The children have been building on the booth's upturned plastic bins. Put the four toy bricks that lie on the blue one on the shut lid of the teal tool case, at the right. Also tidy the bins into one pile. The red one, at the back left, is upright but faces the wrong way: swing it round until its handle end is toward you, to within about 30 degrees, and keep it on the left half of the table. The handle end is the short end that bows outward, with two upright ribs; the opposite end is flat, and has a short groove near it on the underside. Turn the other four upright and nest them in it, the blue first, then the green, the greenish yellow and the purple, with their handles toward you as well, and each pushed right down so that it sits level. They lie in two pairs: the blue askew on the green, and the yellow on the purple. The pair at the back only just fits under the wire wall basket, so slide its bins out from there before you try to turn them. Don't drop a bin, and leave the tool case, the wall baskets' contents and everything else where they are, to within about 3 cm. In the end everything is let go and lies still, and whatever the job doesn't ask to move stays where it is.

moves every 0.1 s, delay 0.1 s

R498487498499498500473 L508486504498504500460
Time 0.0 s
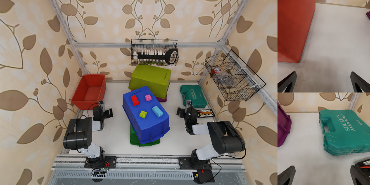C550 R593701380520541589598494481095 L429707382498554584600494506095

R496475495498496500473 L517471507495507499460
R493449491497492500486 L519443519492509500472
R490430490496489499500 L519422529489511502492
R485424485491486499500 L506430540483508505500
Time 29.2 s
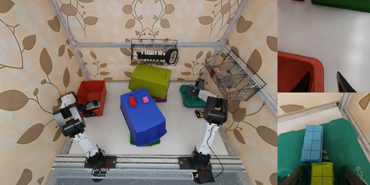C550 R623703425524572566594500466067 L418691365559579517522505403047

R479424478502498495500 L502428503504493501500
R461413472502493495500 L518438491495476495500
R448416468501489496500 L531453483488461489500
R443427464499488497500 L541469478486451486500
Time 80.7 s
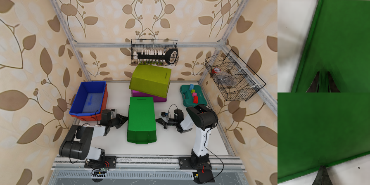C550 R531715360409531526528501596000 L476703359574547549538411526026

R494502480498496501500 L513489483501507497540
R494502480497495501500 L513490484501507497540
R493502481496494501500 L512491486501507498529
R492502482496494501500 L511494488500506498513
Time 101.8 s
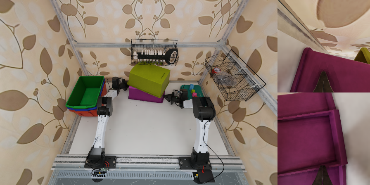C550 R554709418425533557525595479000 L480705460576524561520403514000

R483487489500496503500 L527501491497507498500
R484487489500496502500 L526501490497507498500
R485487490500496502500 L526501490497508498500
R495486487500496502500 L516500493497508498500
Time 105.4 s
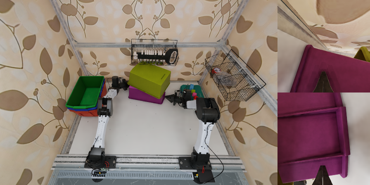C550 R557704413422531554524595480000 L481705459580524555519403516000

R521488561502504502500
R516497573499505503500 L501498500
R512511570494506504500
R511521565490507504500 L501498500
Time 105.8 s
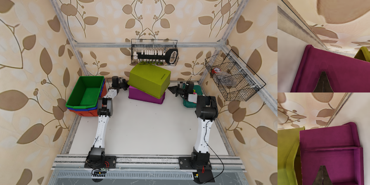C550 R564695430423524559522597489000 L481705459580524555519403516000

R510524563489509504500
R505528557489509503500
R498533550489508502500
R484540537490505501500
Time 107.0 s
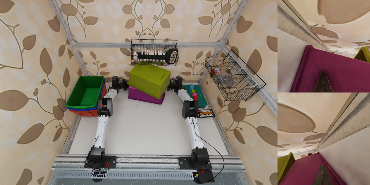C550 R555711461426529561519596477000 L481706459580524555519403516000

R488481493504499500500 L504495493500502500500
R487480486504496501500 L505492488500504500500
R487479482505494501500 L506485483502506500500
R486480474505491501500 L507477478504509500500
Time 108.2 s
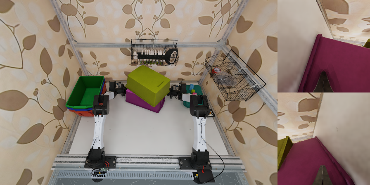C550 R554709432419531549523595478000 L479709439588527539523404515000

R486491444505484502500 L506485453502519498500
R487486444504487502500 L509486457501515498500
R488482445504491502500 L511487462500512497500
R490484450504494502500 L512487465500509497500
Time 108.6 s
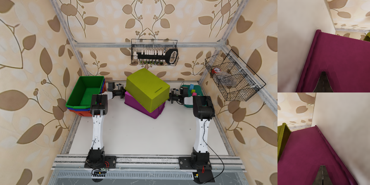C550 R552708415413530540524595481000 L479708429592528529526404510000

R491487456505495502500 L513487467500507497500
R491491464505496501500 L513486470501506497500
R492494468504496501500 L514485473502506497500
R492495473504497501500 L514485477502506497500
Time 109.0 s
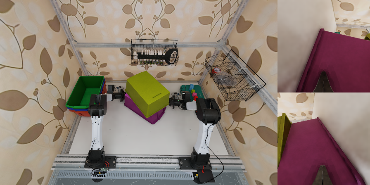C550 R551705400412529539524596483000 L479709421592528526526404511000

R492495476504497501500 L514485479502505497500
R492496481503497501500 L513486481502505498500
R492496485503497501500 L513486483501505498500
R493496491502497501500 L512486487500505498500
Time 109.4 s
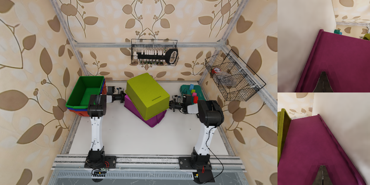C550 R551705393412528539524596484000 L480708417593527526526404510000

R493496494502497501500 L511487490500505497500
R493497496501497501500 L511487491501504497500
R493497497502497501500 L511487490501504497500
R493497497501497501500 L511487491500504498500
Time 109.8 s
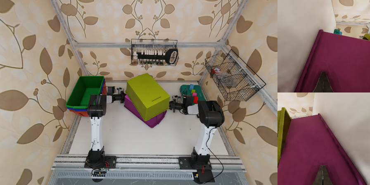C550 R551705392412528539524596485000 L481708416593527526526404509000

R494497497501497501500 L510488492499504498500
R495498497 L508490494499504498500
R497498498 L504494495499503498500
L501497497
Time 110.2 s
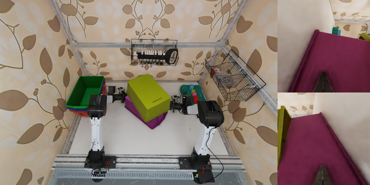C550 R549704391411527537523596486000 L483706414594526524525403508000

hold
hold
hold
hold
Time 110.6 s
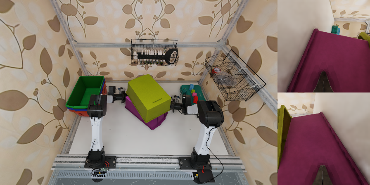C550 R549704391411526536523596486000 L483705413594525522524403508000

L499499502
L499499502
L499500502
L499500502
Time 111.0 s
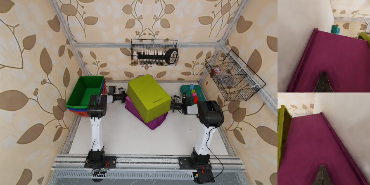C550 R549704391411526536523596487000 L483705413594525522524403509000

L499500502
L499500502
L487497499500497504500
L475495497499495508500
L464492489497488517500
L456493482495481524500
L447491483501467532500
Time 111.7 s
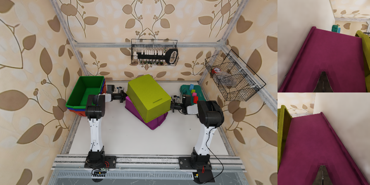C550 R549704391411526536523596487000 L480700411592531524529405510000

L442491489508458537500
L441490491514453536500
L439484497518451533500
L453491487515452522500
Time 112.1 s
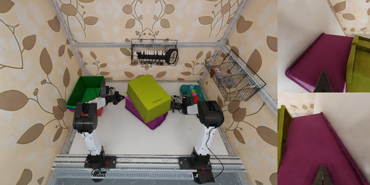C550 R549704391411526536523596487000 L467691401567551554552416515000

L466498478511454512500
L491517469506465495500
L510528467505475482500
L528539466503490473500
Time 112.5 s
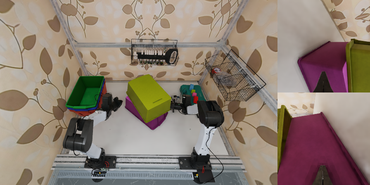C550 R549704391411526536523596487000 L465691389543551575554419524000

L541541464503501467500
L541525473504507468500
L538508478506509470500
L523484494511504478500
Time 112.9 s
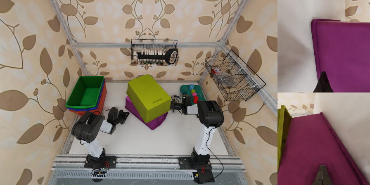C550 R549704391411526537523596487000 L479710373558544568533411530000

L509478503511500486500
L498483505508496492500
L493494503504495496500
L492502502501495499500
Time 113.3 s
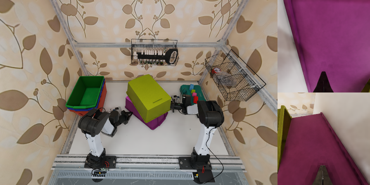C550 R549704391411527537523596487000 L485704373568528568520404521000

L491506501500495500500
L491508501499495501500
L493507501499496501500
L495503502500497501500
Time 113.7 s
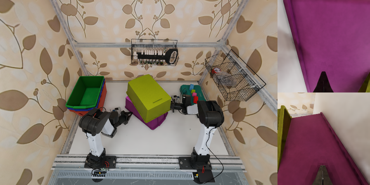C550 R549704391411527537523596486000 L485704372567527569518404520000

L497501502
L498501501
L499502500
L499502500
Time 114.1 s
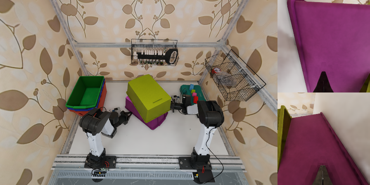C550 R549704391411527537523596486000 L484704373566527570518404520000

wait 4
R501500498 L504501503
R502501495 L508502507
R503501492 L511501511
R502502490 L513499516
R497502483 L507497512500504499500
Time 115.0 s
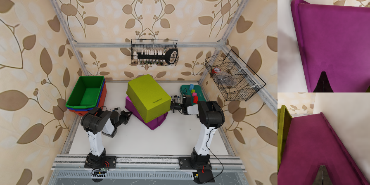C550 R549703390411527537524596487000 L484706375565528571519404521000

R491502477500497500500 L498499507499509500500
R483501465500494501500 L488500506499517500500
R475500457501491501500 L483500508500525500500
R471501453500489501500 L489498512501532500500
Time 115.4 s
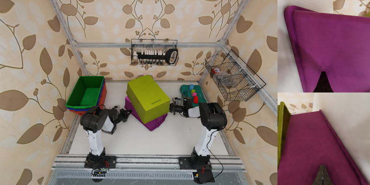C550 R549704384412528537525596486000 L481705379569528567519404520000

R471500455500488502500 L499501510500537500500
R475500461500491502500 L510501510499534500500
R479500464501493502500 L516502508498529500500
R485499467500495502500 L525504508497521499500
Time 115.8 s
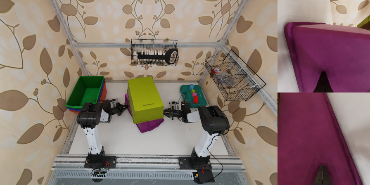C550 R542704372409529531526596489000 L475704389583527550524404512000

R488498470500496502500 L530505510496515499500
R492499477499497502500 L532504508496511499500
R495499482499497502500 L533502506496508499500
R504499488499497502500 L517500500497507499500
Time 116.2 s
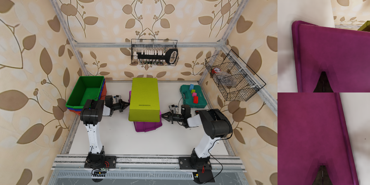C550 R541704364409528530526596489000 L480705395587527541525404510000

R512499492500497502500 L501500496497506499500
R511500494499497502500 L498500494497505499500
R506501494499497502500 L500498494498505498500
R499501493499496502500 L502496497499504499500
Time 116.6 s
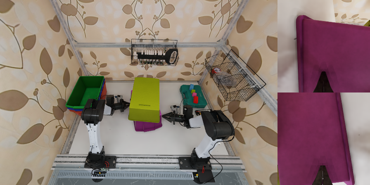C550 R544703363409528531526596490000 L482706395588528538525404512000

R497500494499496502500 L503496498500503499500
R497500495499497502500 L503496499500503499500
R498500496499497502500 L503495499500503499500
R498500497499498502500 L503495500
